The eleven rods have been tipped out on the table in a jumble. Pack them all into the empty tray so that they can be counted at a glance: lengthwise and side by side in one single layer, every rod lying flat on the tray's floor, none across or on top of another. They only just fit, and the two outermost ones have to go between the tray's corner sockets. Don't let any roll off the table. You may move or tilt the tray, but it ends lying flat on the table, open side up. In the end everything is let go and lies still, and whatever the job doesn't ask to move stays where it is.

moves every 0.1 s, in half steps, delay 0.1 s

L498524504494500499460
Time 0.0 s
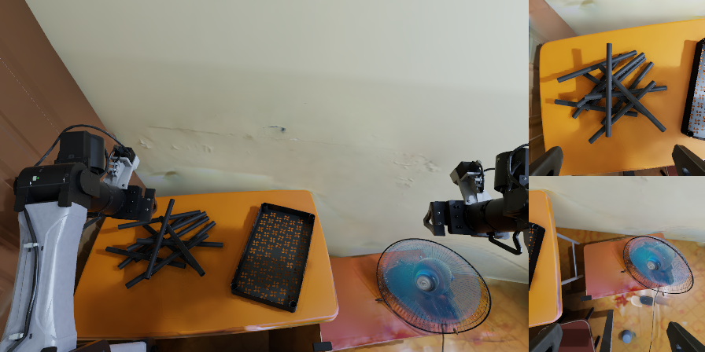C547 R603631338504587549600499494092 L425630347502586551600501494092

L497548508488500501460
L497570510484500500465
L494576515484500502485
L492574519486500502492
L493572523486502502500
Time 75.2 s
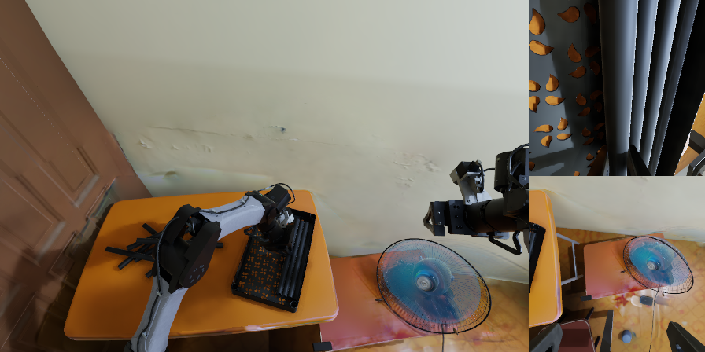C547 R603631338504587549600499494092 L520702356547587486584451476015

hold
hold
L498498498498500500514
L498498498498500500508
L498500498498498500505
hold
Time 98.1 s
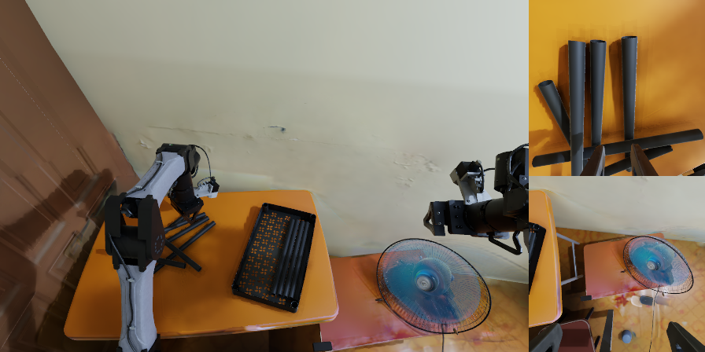C547 R603631338504587549600499494092 L440686376497599489569494428023

L435502491496518518500
L434506493496518518500
L444502496498514516500
L450498501500512514500
L456496499500510514500
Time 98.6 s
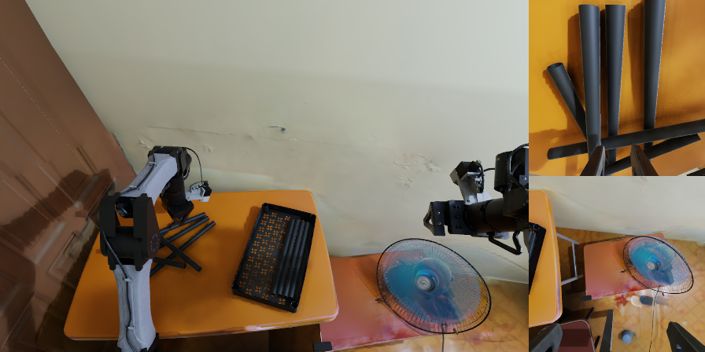C547 R603631338504587549600499494092 L432688376492599488564496423023

L456496499501510512500
L454496499501508512500
L454494499501508512500
L456494497501508512500
L458494497501508512500
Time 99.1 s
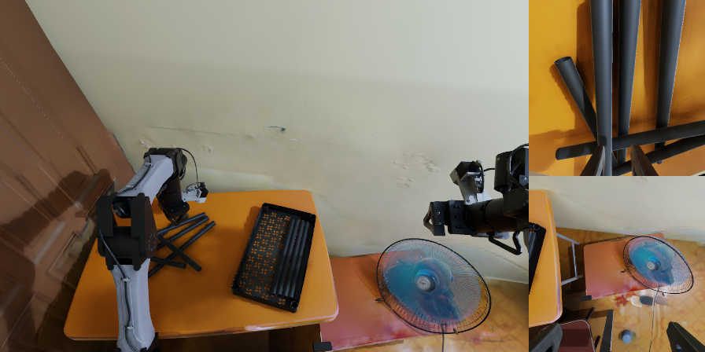C547 R603631338504587549600499494092 L428689377490599489562497422023

L464492496501506512500
L468488497501506512500
L472486495501504512500
L474484495499504510500
L475484493499504510500
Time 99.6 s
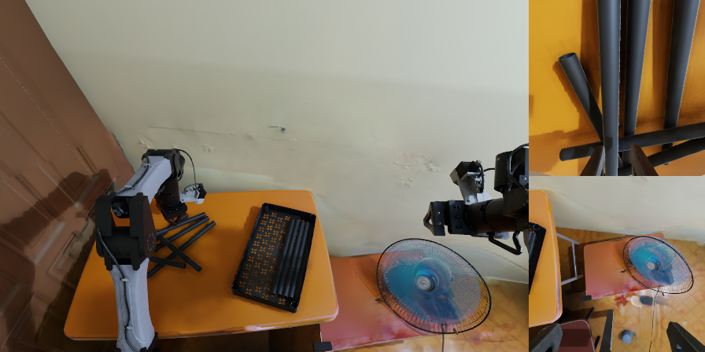C547 R603631338504587549600499494092 L426691377489599489561498421023

L475484493499504510500
L479484494499504510500
L485486494499502506500
L492486495
L497486494
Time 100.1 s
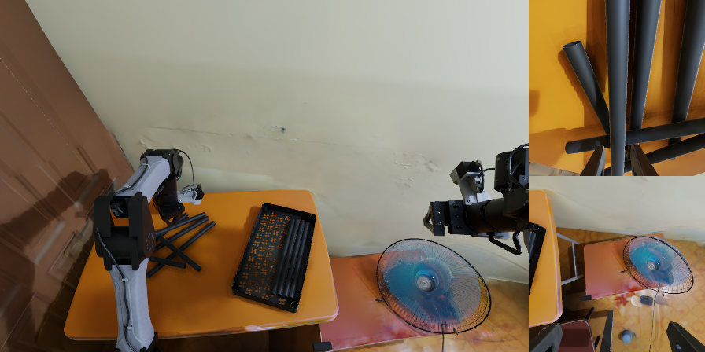C547 R603631338504587549600499494092 L423690377485598489560501420023

L501488494
L503488494
L502492496
L502496496
hold
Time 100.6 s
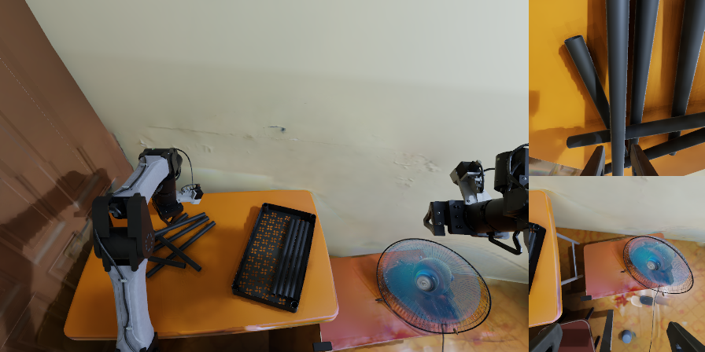C547 R603631338504587549600499494092 L423689376484598489560501420023

hold
hold
hold
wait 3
L498514502502500500515
L496528500502500500515
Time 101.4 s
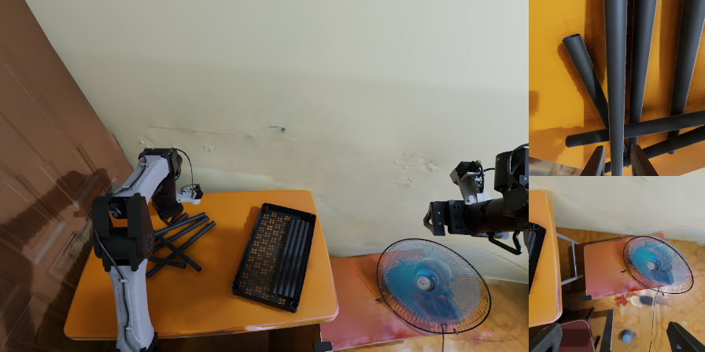C547 R603631338504587549600499494092 L423689376484598489560501420026

L496530500500500500508
L494536501
L493538507
L493542505
L495534508
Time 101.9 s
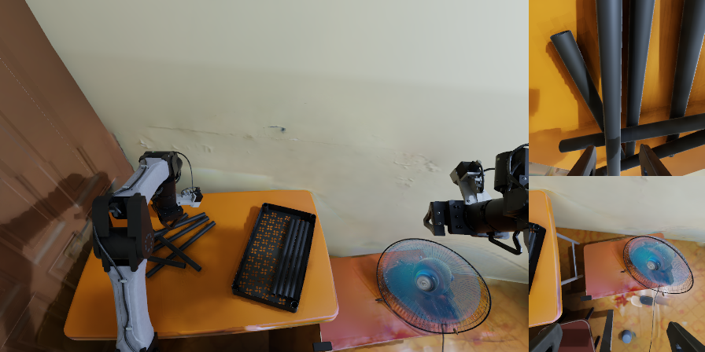C547 R603631338504587549600499494092 L423691375484598487560499420037

L495532510
L495534510
L493538505
L493538505
L495532508
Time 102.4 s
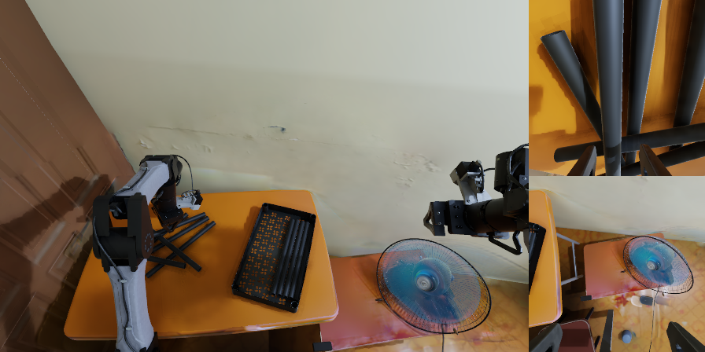C547 R603631338504587549600499494092 L422694374484598487560499420037

L497526508
L497524508
L497524506
L498522504
L498524504
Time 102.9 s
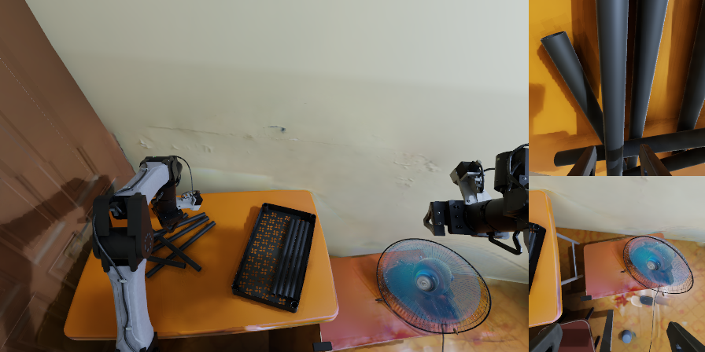C547 R603631338504587549600499494092 L422695375484598488560500420037

L498518504
L497512506
L498508504
L500506500
L500504498
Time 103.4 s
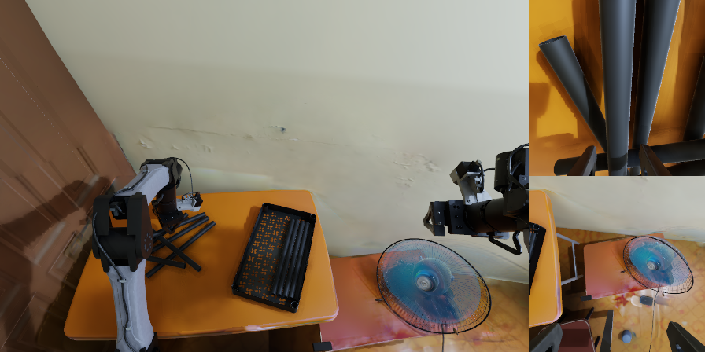C547 R603631338504587549600499494092 L422697376484598490560501420037

L500504498
L500504498
L500504498
L500504498
L500504498
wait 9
L500502498500500500462
L500502498500500500462
L500500498500500500484
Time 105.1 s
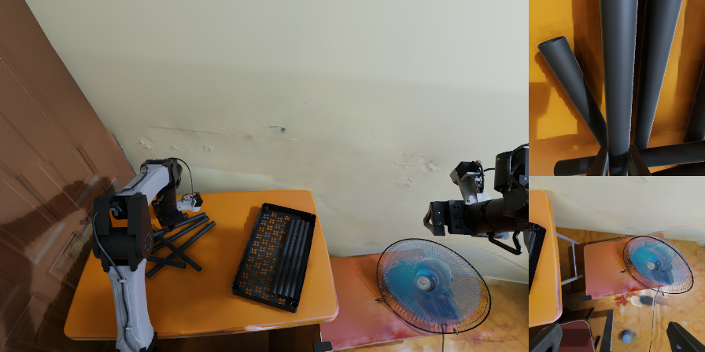C547 R603631338504587549600499494092 L421698376484598490560501420016

L500500498500500500485
L500500498500500500485
L500476498
L500454498
L500422498
L500394498
L501412494
L502442484
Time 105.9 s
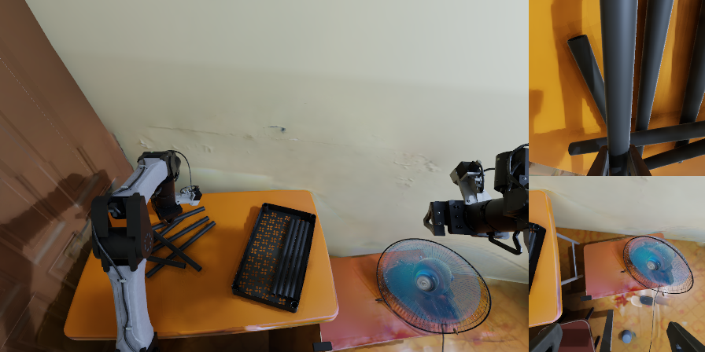C547 R603631338504587549600499494092 L422690378484598492560503420016

L500468478
L500472484
L501472492
L501472494
L500472496
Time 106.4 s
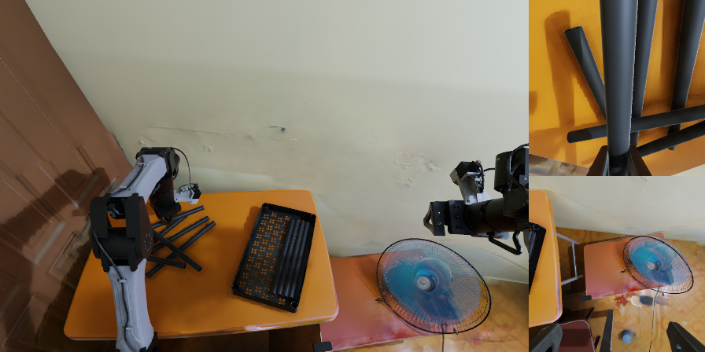C547 R603631338504587549600499494092 L422687376484598488560500420016

L500478500
L500482500
L500484502
L500486502
L500490504
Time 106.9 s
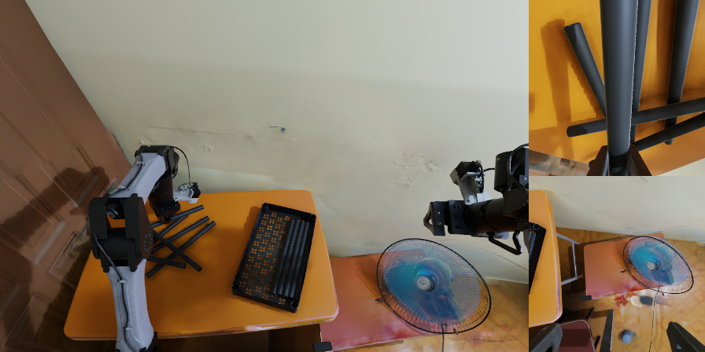C547 R603631338504587549600499494092 L422685375484598488560500420016

L500496502
hold
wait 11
L523500496498496498490
L547498493496492496490
L568496487495486491490
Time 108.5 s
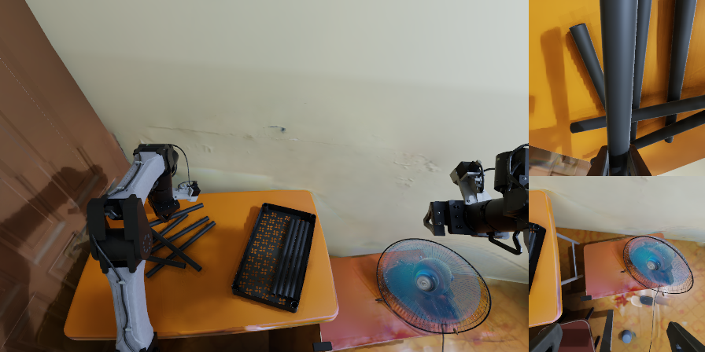C547 R603631338504587549600499494092 L422684375484598490560501420016

L584494485493480487490
L594494484496478481490
L594494482498474480490
L595496478494472479490
L595494476492472477490
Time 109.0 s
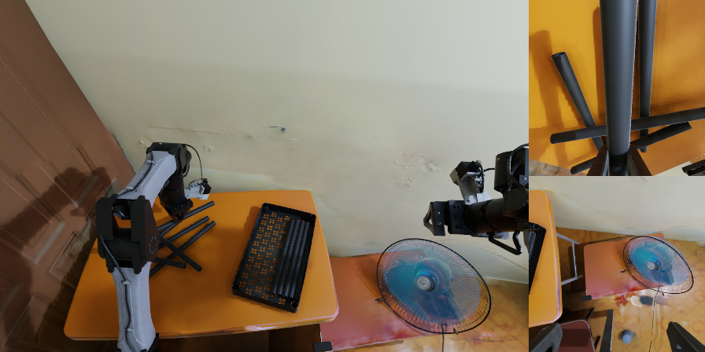C547 R603631338504587549600499494092 L434683374491599488566497425016

L598494472490472477490
L597492474490472477490
L597492476490472477490
L597492476490472477490
L597492476491472475490
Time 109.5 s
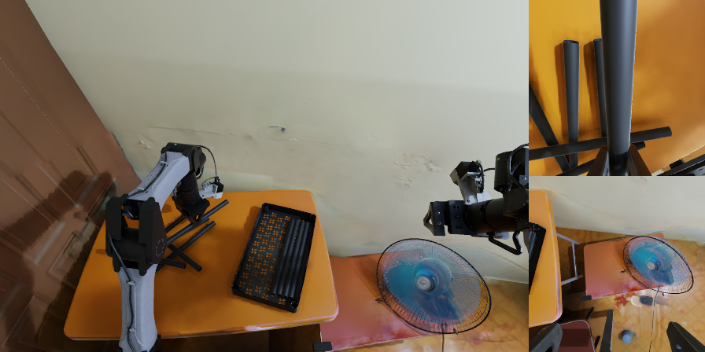C547 R603631338504587549600499494092 L448683371503599485575488435016

L597494476491472475490
L599494477488474477490
L599494477486474476490
L599496477486474476490
L599498479486472478490
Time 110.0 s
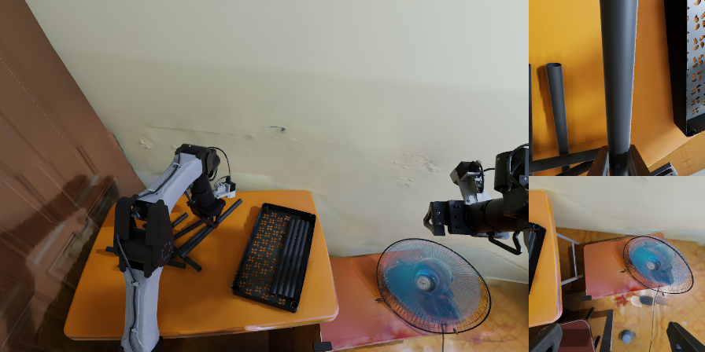C547 R603631338504587549600499494092 L463682368516597482581477446016

L599500480488472477490
L600502483490472477490
L602504485493474475490
L604500489497474474490
L606494491501474472490
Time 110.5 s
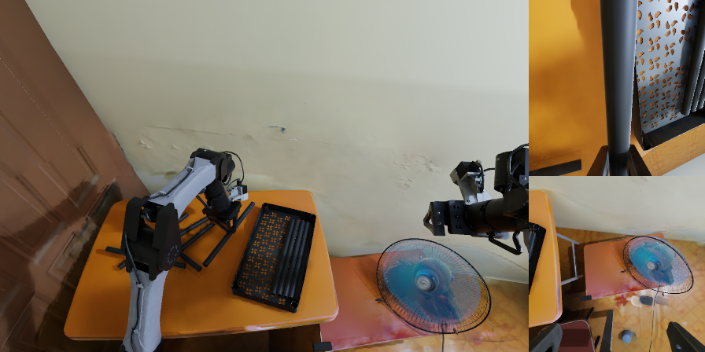C547 R603631338504587549600499494092 L477683364526594478585467459016

L605492493503474472490
L605490495503474472490
L605492495503474470490
L605494495503478472490
L605494497503480474490
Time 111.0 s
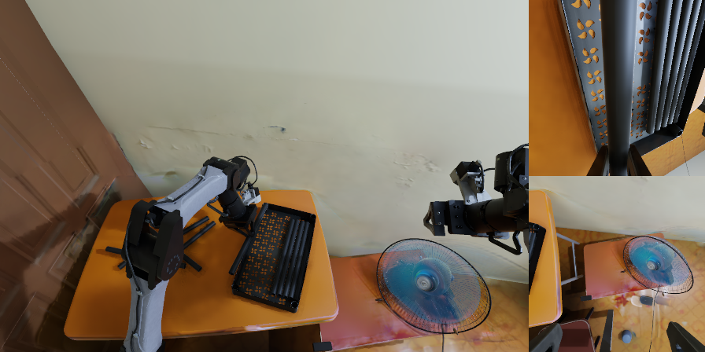C547 R603631338504587549600499494092 L491683360538591482586458470016

L605502499502486478490
L601512499502490482490
L587532497502494484490
L573552498499494488490
L554568500497496490490
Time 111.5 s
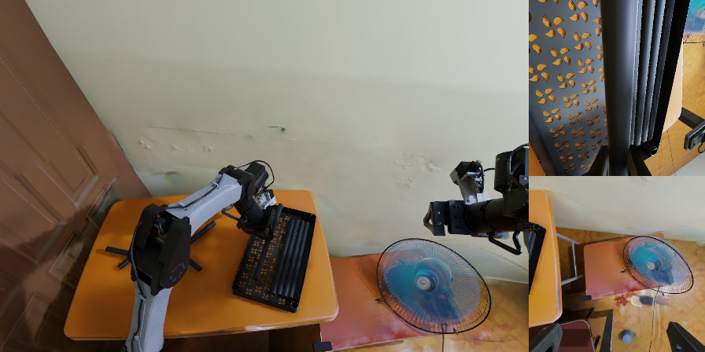C547 R603631338504587549600499494092 L505685358544589486585454473016

L544572505497496490490
L535574508497498492490
L532574503497498492490
L532568503497500492490
L532560501497500492490
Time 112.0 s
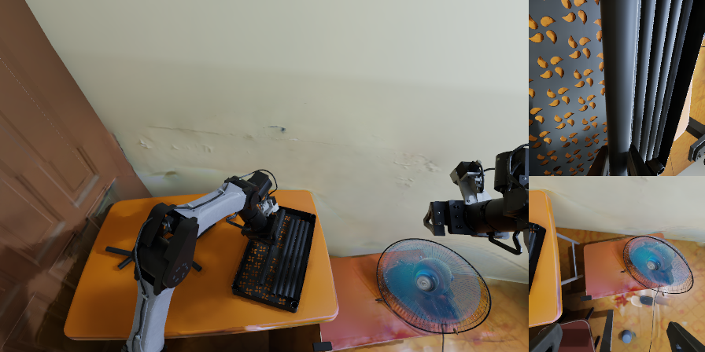C547 R603631338504587549600499494092 L507693359545589488585454475016

L532554501497500492490
L530546499497500494490
L529546495495500493490
L531548495495502493490
L529548493495502493490
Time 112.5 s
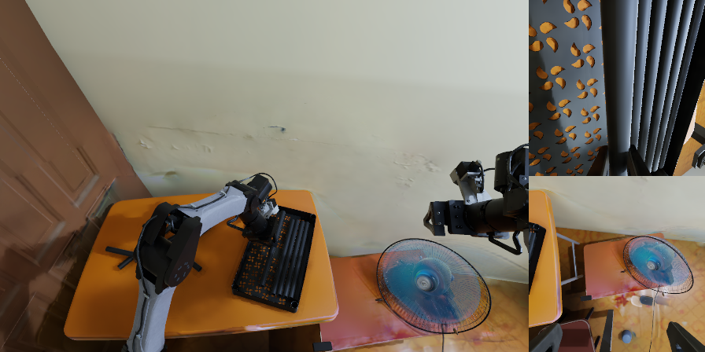C547 R603631338504587549600499494092 L508696360546588489585453475016

L533546490494502495490
L538542488492500495490
L537538490495500493490
L533538492494500495490
L527534495495500493490
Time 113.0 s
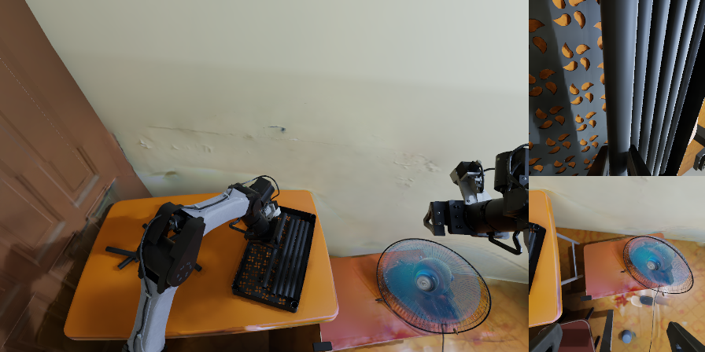C547 R603631338504587549600499494092 L509698359546588489584453475016

L525534493494500495490
L525534493494502495490
L525534493494502495490
L521530492494502495490
L515518494496500496490
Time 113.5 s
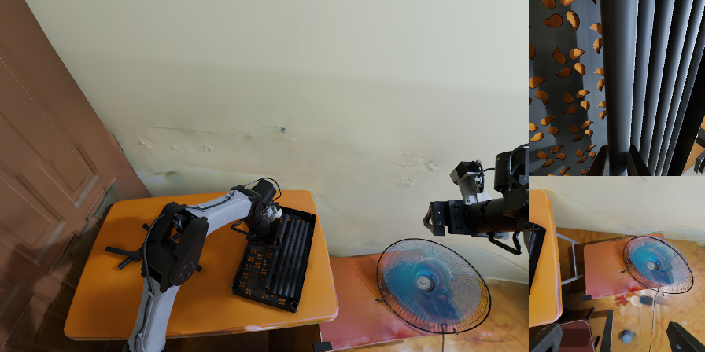C547 R603631338504587549600499494092 L511701359546588487584452475016

L510504499
L506496503
L504496502
hold
hold
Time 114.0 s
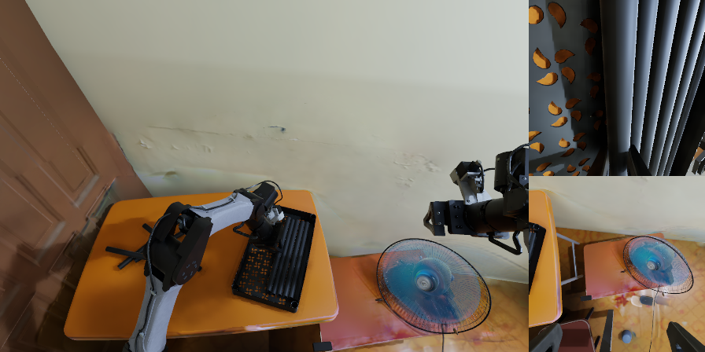C547 R603631338504587549600499494092 L512703358548587487583450476016

hold
L500498500500500500514
L500498500500500500507
L500498500500500500505
hold
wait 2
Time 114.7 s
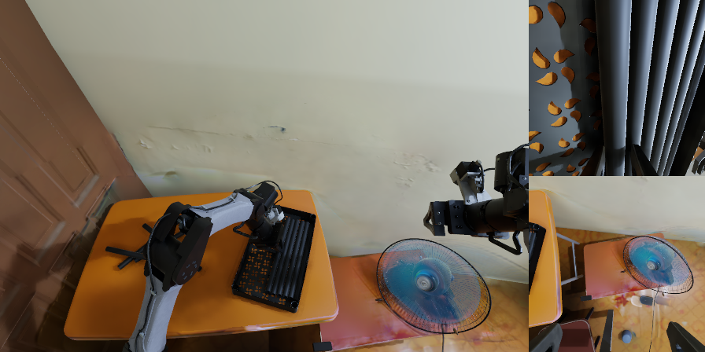C547 R603631338504587549600499494092 L513703358548587487583450476023

hold
L498474500
L496452502
L488418503502494502500
L477388504502488504500
L456390499503480508500
L438398499505472513500
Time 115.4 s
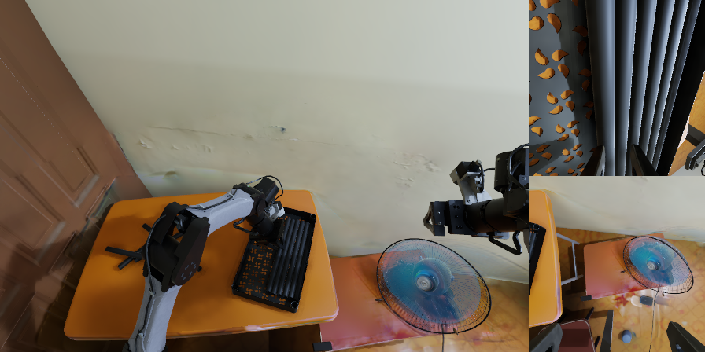C547 R603631338504587549600499494092 L513696359548587487584450477023

L420426499504468517500
L403458504502464520500
L391486502499460524500
L389496502499460526500
L395492503501462524500
